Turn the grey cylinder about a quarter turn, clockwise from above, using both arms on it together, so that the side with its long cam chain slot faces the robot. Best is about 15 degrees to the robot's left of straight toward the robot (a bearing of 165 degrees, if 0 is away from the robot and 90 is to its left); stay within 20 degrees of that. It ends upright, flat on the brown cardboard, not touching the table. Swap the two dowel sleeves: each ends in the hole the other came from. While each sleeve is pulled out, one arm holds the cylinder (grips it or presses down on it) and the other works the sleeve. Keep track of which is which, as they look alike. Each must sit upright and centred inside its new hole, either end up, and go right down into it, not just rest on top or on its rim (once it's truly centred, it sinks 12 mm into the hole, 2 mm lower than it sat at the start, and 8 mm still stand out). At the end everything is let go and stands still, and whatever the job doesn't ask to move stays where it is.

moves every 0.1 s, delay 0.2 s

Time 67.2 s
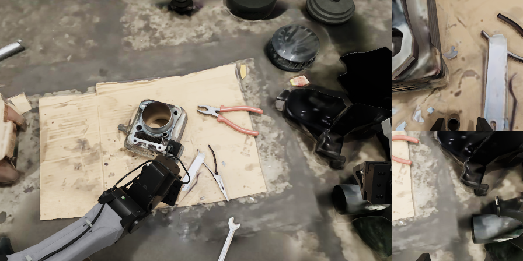C567 R581642289500586552600501500049 L483697304527580553590499456029

L495513500498499503500
L496511500
L496508500
L497507501
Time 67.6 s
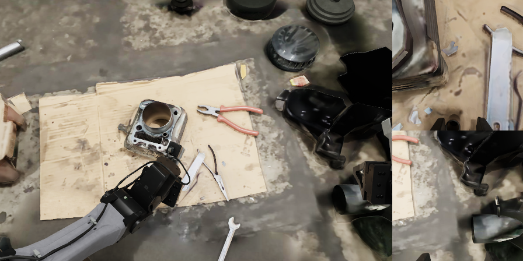C567 R581642289500586552600501500049 L483699303526581552590499456029

L496506501
L496507501
L496506500
L496505500
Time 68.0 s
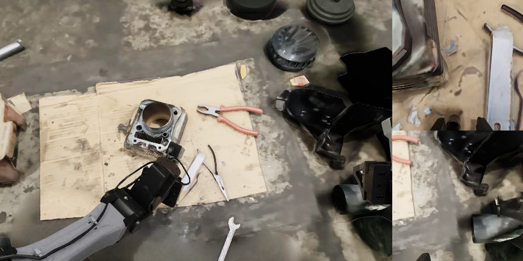C567 R581642289500586552600501500049 L483700303526581552590499456029

L497503501
L497502501
L498502501
hold
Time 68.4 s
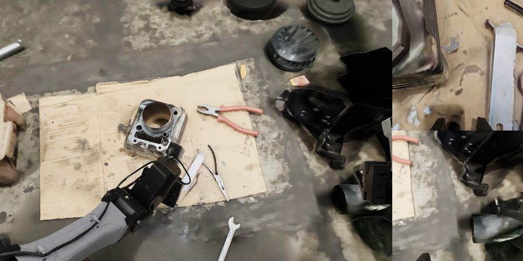C567 R581642289500586552600501500049 L483701303525582551590500456029

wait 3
L497500501
L495499502
L496499502
L498498501
hold
